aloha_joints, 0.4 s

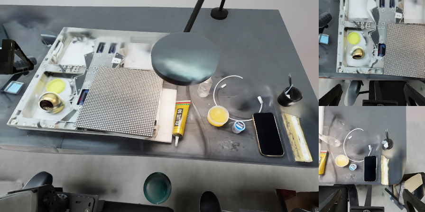R joints -12 76 98 -85 -7 -11, 271 -346 308, 47 3 -88, 1 -100 -2, 93. L joints 14 77 98 -85 5 11, 271 362 303, 45 2 -89, 3 -100 -1, 93. Camera 49 9 566, 48 6 -87, 8 -100 -3
[0.243, 1.343, 1.714, -1.479, 0.092, 0.192, 1.00, -0.206, 1.330, 1.712, -1.477, -0.125, -0.185, 1.00]

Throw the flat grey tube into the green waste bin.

[0.243, 1.343, 1.714, -1.479, 0.092, 0.192, 1.00, -0.171, 1.306, 1.545, -1.305, -0.060, -0.182, 0.47]
